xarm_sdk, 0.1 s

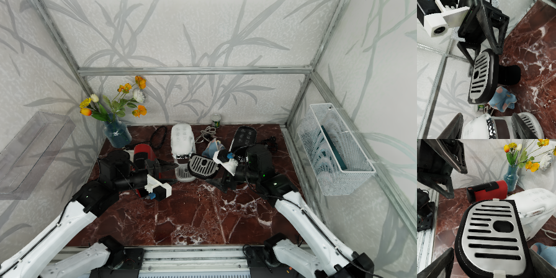R 232 -76 301, 33 87 -36, 94 -33 6, 81. L 208 60 325, 34 -89 -31, -53 10 -84, 55. Camera -120 -58 903, 64 0 -77, -1 -100 -1
right.set_servo_cartesian([232.2, -76.4, 300.8, 170.4, -68.9, 79.5])
right.set_gripper_position(713)
left.set_servo_cartesian([208.1, 59.5, 325.3, -110.4, -25.9, -150.1])
left.set_gripper_position(484)

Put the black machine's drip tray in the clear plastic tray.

right.set_servo_cartesian([232.3, -76.4, 301.0, 170.2, -69.0, 79.7])
right.set_gripper_position(598)
left.set_servo_cartesian([213.2, 55.6, 326.0, -108.9, -25.5, -151.0])
left.set_gripper_position(492)
